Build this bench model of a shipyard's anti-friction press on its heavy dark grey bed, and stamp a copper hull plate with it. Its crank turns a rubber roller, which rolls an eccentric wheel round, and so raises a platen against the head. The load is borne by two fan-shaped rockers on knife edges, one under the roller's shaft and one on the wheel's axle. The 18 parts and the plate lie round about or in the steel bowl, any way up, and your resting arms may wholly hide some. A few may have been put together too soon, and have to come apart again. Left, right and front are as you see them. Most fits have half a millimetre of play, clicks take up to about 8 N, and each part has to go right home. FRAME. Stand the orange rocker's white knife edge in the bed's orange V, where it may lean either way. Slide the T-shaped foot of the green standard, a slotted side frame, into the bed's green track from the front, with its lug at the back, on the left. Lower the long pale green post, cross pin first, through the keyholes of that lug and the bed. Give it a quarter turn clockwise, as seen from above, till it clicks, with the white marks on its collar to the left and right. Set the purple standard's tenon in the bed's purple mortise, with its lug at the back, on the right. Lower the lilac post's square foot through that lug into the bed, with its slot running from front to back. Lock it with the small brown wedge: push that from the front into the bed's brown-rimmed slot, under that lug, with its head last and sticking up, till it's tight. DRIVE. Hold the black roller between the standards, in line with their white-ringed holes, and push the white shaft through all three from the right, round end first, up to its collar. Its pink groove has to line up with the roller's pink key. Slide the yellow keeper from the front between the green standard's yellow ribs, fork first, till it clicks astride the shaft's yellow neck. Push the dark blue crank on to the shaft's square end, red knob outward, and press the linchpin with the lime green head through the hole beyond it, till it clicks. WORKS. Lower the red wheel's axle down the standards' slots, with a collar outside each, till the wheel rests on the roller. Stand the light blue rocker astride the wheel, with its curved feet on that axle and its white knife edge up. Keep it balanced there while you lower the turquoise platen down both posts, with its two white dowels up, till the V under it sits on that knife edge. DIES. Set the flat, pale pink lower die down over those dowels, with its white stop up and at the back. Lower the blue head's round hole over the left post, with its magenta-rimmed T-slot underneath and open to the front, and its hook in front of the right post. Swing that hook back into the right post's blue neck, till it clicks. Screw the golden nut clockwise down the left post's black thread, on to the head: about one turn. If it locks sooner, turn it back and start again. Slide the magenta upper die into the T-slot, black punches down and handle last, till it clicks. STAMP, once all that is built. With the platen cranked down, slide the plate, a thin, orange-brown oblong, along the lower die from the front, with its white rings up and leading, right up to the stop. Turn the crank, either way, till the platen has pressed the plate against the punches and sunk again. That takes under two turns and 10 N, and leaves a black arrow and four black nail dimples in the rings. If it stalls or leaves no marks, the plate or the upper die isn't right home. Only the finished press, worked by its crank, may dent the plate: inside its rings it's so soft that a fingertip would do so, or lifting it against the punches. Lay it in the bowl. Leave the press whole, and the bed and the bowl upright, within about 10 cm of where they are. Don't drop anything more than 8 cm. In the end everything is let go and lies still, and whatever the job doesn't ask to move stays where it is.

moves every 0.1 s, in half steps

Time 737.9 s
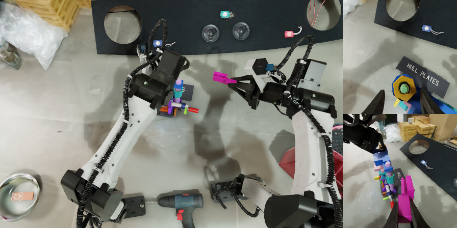C572 R545635319419536546549501587016 L480647331468571562591504542049

L477474509538438517500
L475476505532448518500
L479480504530452520500
L487484508526462517500
L495488509522472515500
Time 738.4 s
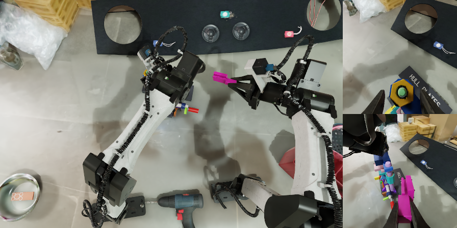C572 R545635319419536546549501587016 L480647333448561560577503564049

L493484507517482512500
L492482503513488512500
L492480503511492511500
L492480503511492511500
L494480503511494511500
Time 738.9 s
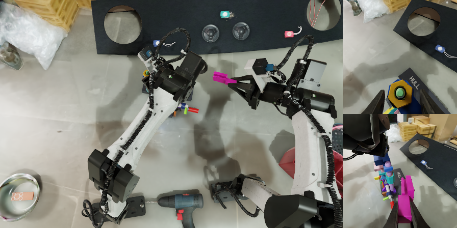C572 R545635319419536546549501587016 L480648333445559559574502567049

L494482503511494511500
L494482503509494509500
L494482503509496507500
L496484503507496505500
L498488502
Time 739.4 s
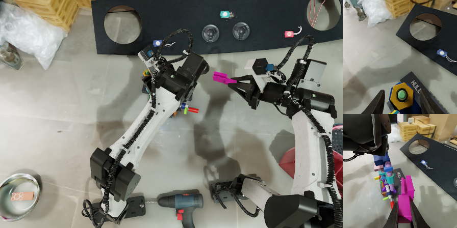C572 R545635319419536546549501587016 L480646334441555559573504569049

L500492502
hold
hold
hold
L500502500498502498472
